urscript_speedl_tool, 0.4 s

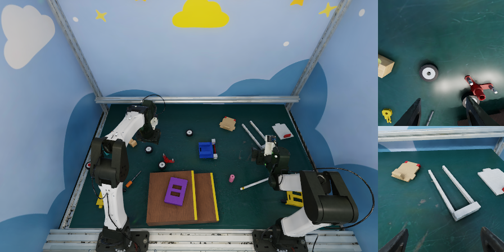R 350 814 509, 0 45 89, 100 1 -1, 92. L -196 797 544, 1 99 12, 98 1 -20, 55. Camera 892, -1 78 63, 100 1 0

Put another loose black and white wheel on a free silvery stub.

speedl(in_tool([0.000, 0.000, 0.000, 0.00, 0.00, 0.00]), a=5) # right
rq_move(0) # right
speedl(in_tool([0.021, -0.041, 0.039, -0.02, -0.08, -0.04]), a=5) # left
rq_move(103) # left
